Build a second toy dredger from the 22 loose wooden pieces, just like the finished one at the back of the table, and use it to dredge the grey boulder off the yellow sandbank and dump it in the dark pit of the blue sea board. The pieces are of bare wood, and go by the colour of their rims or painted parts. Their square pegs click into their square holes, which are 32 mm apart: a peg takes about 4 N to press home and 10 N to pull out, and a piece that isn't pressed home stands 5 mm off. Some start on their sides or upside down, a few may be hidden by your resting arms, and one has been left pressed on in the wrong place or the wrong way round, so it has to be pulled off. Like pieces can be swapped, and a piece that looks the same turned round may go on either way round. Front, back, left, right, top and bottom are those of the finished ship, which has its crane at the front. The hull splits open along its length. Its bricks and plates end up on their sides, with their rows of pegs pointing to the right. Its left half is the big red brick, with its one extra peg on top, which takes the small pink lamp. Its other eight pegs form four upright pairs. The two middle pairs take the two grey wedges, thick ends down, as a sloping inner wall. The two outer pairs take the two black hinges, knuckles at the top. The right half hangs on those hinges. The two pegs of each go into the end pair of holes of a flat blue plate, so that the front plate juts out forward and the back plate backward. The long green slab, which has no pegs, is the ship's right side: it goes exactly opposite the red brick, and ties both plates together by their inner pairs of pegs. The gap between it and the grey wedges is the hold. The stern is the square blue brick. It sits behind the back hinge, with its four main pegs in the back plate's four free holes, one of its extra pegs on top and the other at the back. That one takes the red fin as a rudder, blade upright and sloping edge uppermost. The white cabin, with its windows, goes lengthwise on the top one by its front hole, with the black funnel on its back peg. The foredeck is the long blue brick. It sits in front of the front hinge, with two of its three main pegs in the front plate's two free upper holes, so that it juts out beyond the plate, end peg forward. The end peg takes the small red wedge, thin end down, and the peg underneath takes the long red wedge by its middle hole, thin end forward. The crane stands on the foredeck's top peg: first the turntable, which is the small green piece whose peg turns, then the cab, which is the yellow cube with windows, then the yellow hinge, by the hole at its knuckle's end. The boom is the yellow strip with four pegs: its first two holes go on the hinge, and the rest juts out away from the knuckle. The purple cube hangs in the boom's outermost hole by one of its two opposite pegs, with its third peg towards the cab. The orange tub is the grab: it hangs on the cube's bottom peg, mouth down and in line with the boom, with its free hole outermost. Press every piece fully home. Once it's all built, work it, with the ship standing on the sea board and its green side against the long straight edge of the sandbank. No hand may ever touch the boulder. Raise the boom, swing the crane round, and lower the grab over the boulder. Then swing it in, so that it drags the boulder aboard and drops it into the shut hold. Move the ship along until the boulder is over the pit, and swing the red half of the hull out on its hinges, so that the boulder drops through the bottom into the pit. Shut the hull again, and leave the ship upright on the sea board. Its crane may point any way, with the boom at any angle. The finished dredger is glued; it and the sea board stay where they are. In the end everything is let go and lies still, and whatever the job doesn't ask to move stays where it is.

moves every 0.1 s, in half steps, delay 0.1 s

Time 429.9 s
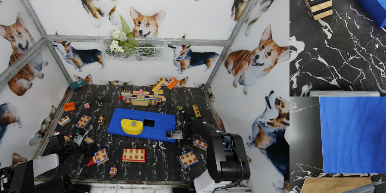C550 R566702329500600500509500600063 L419702331541563565585499447085

R500500500500500500460
R498466501 L493486490
R496434501 L488470479
R460406508503498501490 L479448466496500501500
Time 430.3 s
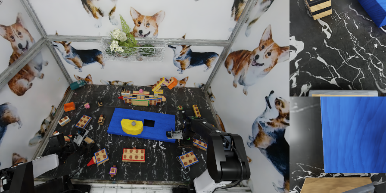C550 R565701328500600499509501600063 L419701330541563566585500447085

R423390518506496501490 L477438455489502498500
R379400510507496503490 L490456453452504501500
R360416496502500503490 L509482453419506502500
R351436475499504503490 L520512462394504518500
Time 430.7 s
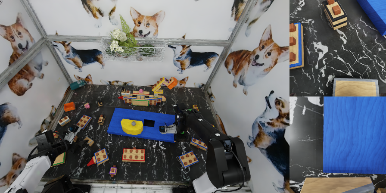C550 R551688332500600503503497600063 L413687330536566566586503450085

R348446468499506503490 L519540461380500537500
R351468454497508502490 L513546458393496553500
R353484443496510501490 L496534462410492563500
R360498433494510499490 L481522462435490558500
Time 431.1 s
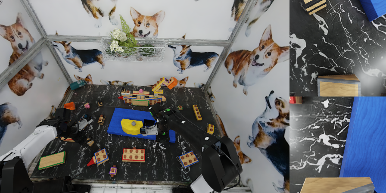C550 R524681326498600503497497600063 L420687331526594524582492443085

R365504429496512498490 L475514466451490550500
R384508431499512498490 L472510466467490534500
R399510433500512500490 L475508471478490522500
R431512455501512502490 L480508475485492513500
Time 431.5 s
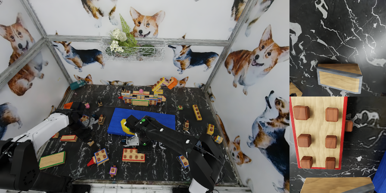C550 R503685312501600500495500600063 L419688330504600505584499445085

R451514478502512503490 L488508479487494509500
R471506500503510505490 L492506484489496505500
R481500511504508507490 L494506484491498504500
R486494512504506507490 L495506489492498503500
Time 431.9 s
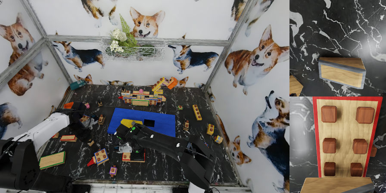C550 R497688306503600499498501600063 L417688328501600502585501447085

R488492511503504505490 L497504492494498502500
R491492508 L499502496
R491492508
R491492508
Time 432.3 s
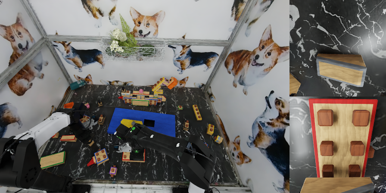C550 R496688307502600499500501600063 L417689327499600499585500448085

R493492507
R493494504
R497496502
hold
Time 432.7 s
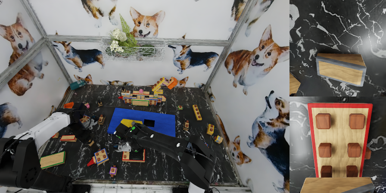C550 R495687307501600500500500600063 L417689327499600499585500448085

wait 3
R500506500 L500520500502504499500
R499512503 L499536498502508499500
R501514502 L499538496500508500500
R503518501 L498544494497506499500
R505520497 L499542498
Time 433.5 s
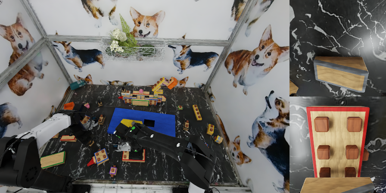C550 R494687308499600501500499600063 L417692327499600499585500447085

R508522494 L499542498
R510524493 L499538496
R512522492 L501530497
R512522492498498494490 L501528497
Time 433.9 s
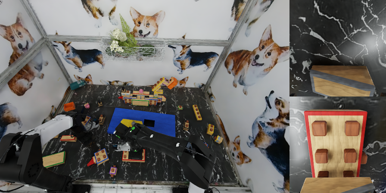C550 R494688308498600502500498600063 L417697327499600499584500446085

R512520492498498494490 L499528496
R514522493497498495490 L500530493
R514522493497500495490 L500530493
R513520491497500495490 L500524493
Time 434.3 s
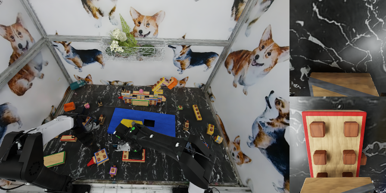C550 R494689309498600502500498600063 L417699327499600499584500446085

R510518491497498495490 L500520493
R512516492 L500514493
R512516492497500495490 L500514490
R512516492497500495490 L500514490
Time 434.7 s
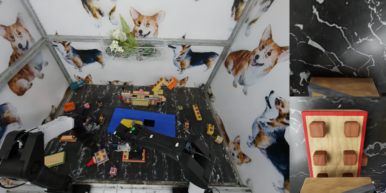C550 R494689308499600502500498600063 L417700328499600500584501446085

R510514493 L499514488
R507510496 L500510490
R503504498 L501506494
hold
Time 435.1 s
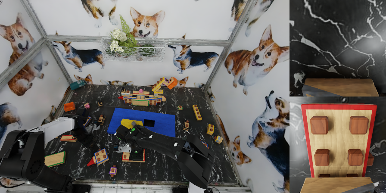C550 R495691308501600501500499600063 L417702327499600499584500445085

hold
hold
hold
R502508499498500497490 L499500498500500500460
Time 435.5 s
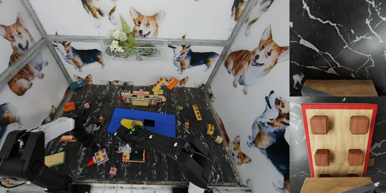C550 R495691308501600501500499600063 L417702327500600499584500445085

R503518498497500495490 L499500498500500500460
R503520498496500493490 L500500500500500500460
R505522497496500493490 L500498500500500500460
R507522496 L501498502500500500460
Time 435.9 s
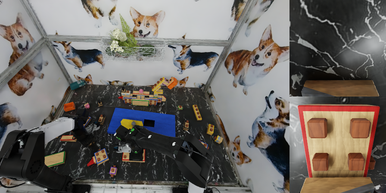C550 R495693308501600500500500600063 L417702326500600499583500445063

R508526494499498498490 L500498500500500500460
R513534491497498495490
R520540487493498490490
R522538485492498488490
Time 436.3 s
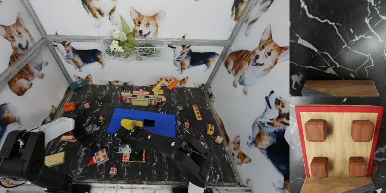C550 R495694308501600501500499600063 L417702326500600499583500445063

R526542485491498487490
R529546483489498483490
R532550479488498482490
R535556477487498480490
R535558477487498480490
R535558477487498480490
R535558477487498480490
R536558475487498480490
R536556475487498480490
R536556475487498480490
R536556475487498480490
R536558475487498480490
R536556475487498480490
R518528488493500490490
R500498500500500500490
R500498500500500500524
R500500500500500500524
R500500500500500500521
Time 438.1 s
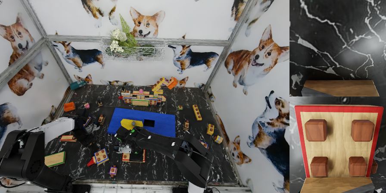C550 R495694308501600501500499600074 L417702326500600499583500445063

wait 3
R500468500
R500436500
R498394501 L501466502
R497362502503500505500 L501434502
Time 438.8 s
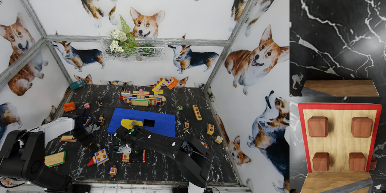C550 R495691308502600500500500600085 L417702327500600499583500445063

R526370531504504507500 L527396504504512499490
R557390560504506507500 L549380498504524499490
R593434594504510502500 L598402484500546500490
R605468613502510499500 L630432475494562502490
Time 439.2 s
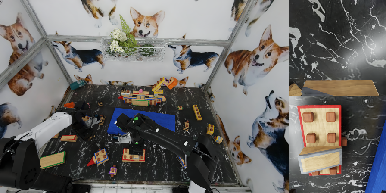C550 R498675316498600503504497600085 L422685331501600506579503439063

R609486612503506501500 L650466457491570504490
R609492612503502501500 L652482453490570507490
R614502604503500501500 L647498442490568507490
R619508601503500501500 L645504436493566507490
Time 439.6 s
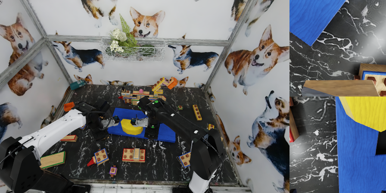C550 R518674334500600503516497599085 L448677327504600506549503413063

R625510589503500501500 L636514423493564507490
R629510584504500502500 L632522416494564509490
R634510574507498503500 L607548423492554510490
R640512565507498503500 L585568433493542512490
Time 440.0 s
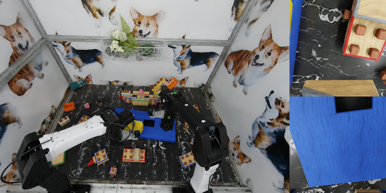C550 R541678348501600502524498597085 L472677315503600502512502401063

R644514552504498502500 L549574462497524509490
R644520542504498502500 L529568485499512506490
R626528533502496503500 L510548500
R606532525502496503500 L502534503
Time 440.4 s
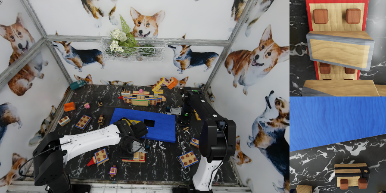C550 R567682354502600502530498595085 L481686308500600500497500400063

R558536521499492503500 L497526502
R520538518499490503500 L494524499
R496524515501490504500 L492524498
R491510511502492503500 L492524498499500506490
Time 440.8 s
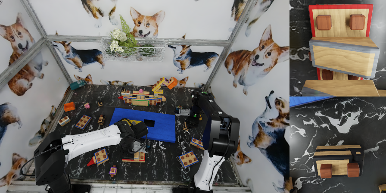C550 R579689356502600500531500595085 L482687308501600500497500400063

R492502506502494503500 L490520500
R489502502501496504500 L494512499
R490502500 L498504501
R490502500
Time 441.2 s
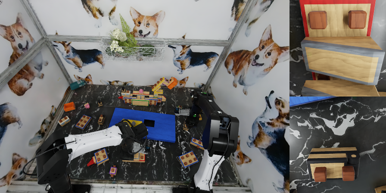C550 R579689357502600501530498595085 L481689308499600499497499400063

R492500498
R492502498
R494500499
hold
